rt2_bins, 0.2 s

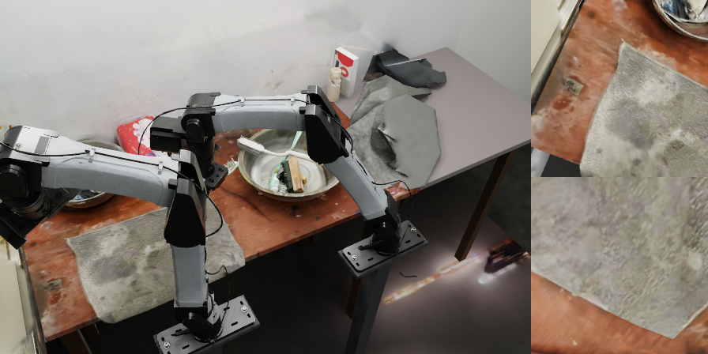R 255 120 131, 7 2 -100, 83 55 7, 9. L 193 445 310, 55 0 -83, 35 -91 24, 92. Camera -526 374 1007, 62 -33 -71, -47 -88 0

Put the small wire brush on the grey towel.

0 122 140 125 127 127 158 245 128 128 128 128 128 128 0
